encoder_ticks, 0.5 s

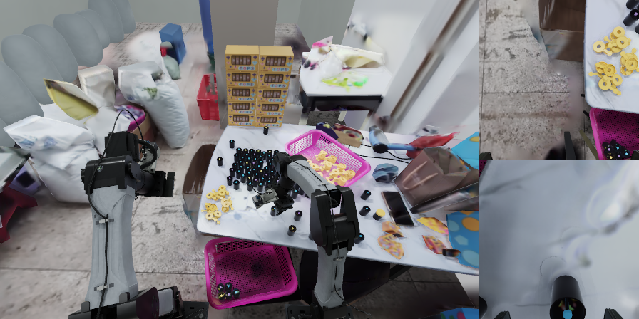R joints 13 118 93 -69 -13 -101, 358 -104 75, -10 21 -97, 91 40 -1, 63. L joints 14 76 99 -83 7 12, 276 276 318, 50 1 -87, 0 -100 0, 92. Camera -96 19 846, 68 2 -74, 3 -100 0
2199,3386,3111,1263,1895,901,63,2207,2916,3172,1102,2124,2185,92

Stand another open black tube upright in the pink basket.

2172,3419,3145,1264,1909,895,64,2207,2916,3172,1102,2124,2185,92
